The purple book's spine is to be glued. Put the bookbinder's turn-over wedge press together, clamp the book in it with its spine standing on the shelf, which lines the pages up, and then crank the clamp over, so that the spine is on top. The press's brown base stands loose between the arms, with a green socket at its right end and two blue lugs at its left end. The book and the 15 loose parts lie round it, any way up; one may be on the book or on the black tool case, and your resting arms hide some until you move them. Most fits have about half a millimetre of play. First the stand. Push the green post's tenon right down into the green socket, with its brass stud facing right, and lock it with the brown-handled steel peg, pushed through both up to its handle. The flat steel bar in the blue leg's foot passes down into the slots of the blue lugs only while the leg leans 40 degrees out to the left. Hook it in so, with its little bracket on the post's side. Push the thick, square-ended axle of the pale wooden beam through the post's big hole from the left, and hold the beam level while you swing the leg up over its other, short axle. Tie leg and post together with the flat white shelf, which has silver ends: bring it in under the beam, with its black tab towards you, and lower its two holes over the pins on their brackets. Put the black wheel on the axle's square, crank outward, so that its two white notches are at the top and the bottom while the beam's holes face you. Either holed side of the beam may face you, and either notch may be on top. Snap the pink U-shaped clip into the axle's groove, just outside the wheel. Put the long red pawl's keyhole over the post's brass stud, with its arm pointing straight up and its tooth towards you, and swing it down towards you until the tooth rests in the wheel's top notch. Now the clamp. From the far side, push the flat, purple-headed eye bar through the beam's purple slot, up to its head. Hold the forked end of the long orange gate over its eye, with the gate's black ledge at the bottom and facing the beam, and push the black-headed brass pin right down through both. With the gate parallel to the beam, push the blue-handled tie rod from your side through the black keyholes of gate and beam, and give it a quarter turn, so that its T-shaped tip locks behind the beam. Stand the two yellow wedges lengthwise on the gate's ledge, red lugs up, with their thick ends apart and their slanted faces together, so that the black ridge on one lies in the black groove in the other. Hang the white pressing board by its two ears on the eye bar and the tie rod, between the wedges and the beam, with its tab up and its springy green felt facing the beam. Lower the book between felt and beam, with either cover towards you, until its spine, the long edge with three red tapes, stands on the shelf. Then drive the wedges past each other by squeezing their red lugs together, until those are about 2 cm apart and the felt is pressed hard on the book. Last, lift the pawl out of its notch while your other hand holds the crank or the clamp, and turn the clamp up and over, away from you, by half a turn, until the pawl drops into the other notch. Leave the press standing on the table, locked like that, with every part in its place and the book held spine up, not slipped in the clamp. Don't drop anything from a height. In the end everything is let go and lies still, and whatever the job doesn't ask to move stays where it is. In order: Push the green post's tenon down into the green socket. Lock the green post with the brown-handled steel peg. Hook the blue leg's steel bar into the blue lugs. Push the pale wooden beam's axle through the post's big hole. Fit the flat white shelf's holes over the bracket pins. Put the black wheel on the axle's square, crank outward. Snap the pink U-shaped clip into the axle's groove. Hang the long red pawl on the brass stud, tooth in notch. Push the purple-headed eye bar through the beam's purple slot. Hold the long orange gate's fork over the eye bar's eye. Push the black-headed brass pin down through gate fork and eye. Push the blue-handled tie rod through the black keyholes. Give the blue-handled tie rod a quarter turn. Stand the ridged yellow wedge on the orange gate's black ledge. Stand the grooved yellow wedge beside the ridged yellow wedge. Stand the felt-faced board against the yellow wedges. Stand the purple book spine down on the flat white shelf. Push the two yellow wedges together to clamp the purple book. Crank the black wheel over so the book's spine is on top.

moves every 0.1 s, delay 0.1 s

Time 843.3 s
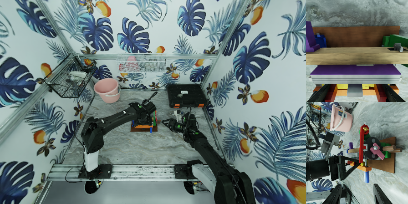C552 R518663332421539548547588506050 L480678338500598519600500502071

L500499500500500500494
hold
hold
hold
L500499500501500499490
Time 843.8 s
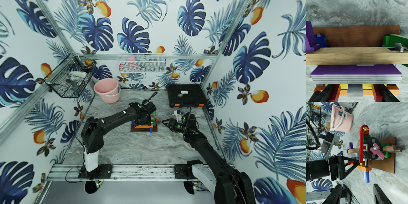C552 R518663332421539548547588506050 L480678338500598519600500502066

L500499500501500500490
L500499500500500500495
hold
hold
hold
